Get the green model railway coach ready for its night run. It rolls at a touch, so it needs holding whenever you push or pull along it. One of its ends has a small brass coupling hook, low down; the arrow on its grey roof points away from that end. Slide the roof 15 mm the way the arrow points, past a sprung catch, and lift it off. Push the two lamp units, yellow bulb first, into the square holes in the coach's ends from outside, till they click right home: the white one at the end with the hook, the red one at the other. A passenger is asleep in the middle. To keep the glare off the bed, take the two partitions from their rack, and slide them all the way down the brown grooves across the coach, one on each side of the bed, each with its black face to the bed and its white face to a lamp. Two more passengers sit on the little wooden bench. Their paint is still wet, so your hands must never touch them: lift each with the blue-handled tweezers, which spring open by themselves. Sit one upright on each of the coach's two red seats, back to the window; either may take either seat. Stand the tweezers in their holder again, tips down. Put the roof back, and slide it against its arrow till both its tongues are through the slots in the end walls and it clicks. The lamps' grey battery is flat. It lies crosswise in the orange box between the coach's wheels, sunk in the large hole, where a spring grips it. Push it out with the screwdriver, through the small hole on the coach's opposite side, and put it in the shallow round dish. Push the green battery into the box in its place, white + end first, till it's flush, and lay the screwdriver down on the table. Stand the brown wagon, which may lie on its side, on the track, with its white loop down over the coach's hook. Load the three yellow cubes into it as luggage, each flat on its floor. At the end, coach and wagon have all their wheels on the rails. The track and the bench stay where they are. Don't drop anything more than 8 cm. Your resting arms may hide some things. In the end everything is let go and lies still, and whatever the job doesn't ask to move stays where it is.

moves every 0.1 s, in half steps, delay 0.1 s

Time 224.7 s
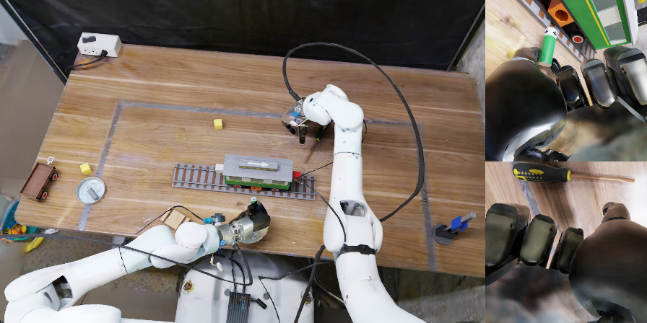C564 R540767396501594467528468410042e555694302 L508776341510559580600494493014e393707269

R410502458458548530500 L502488518506504501490
R416502457459548532485 L503490510
R418502459459548534485 L505490508
R426502460461548533475 L505488508
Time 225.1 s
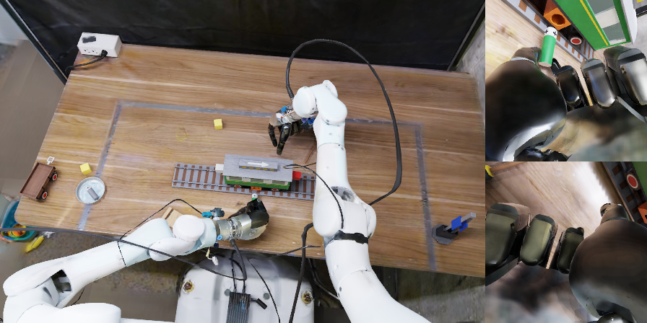C564 R524770387467578447506445416028e552685306 L508776342510558581599495491014e393706271

R430500462463544531483 L505486510
R447502470470534525485e519468514 L505488508
R462500477477524518493 L503492506
R489498493491512507500 L502496504
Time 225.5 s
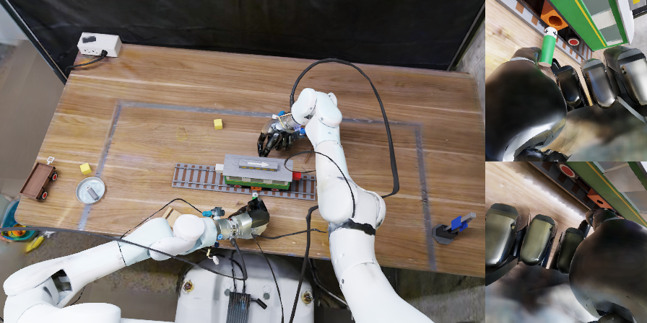C564 R513770381441558444498429429000e554680309 L508775343511557581599495491014e393706271

R496498498
hold
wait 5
R502512496 L499498506498502500490
R501522494 L499498512
